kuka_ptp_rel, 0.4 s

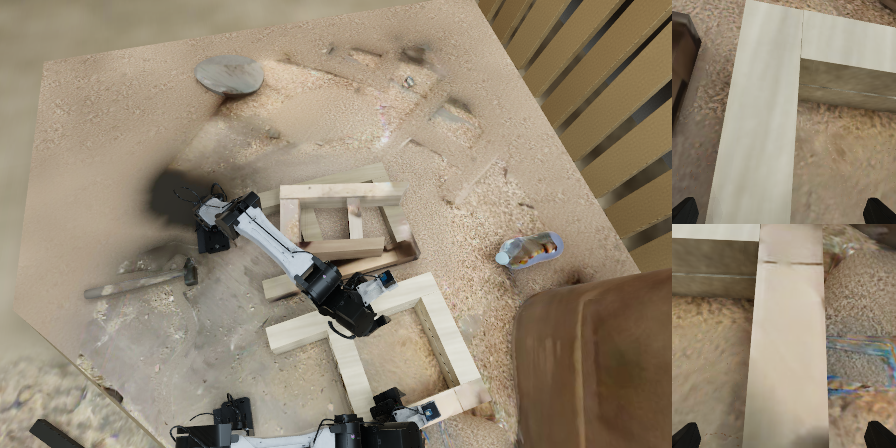R joints -10 88 58 -21 -10 -15, 404 -350 125, 65 7 -76, 14 -99 2, 93. L joints -54 135 126 -54 -34 -59, 402 -86 138, 68 2 -73, 17 -98 14, 94. Camera 242 -306 1106, 10 43 -90, 97 -23 0

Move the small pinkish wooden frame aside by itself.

R: PTP_REL {A1 -0.14, A2 -2.38, A3 4.10, A4 -6.43, A5 -0.46, A6 -0.08}
R: GRIP(94.6)
L: PTP_REL {A1 0.61, A2 -1.73, A3 4.19, A4 -4.00, A5 -0.33, A6 0.41}
L: GRIP(93.8)
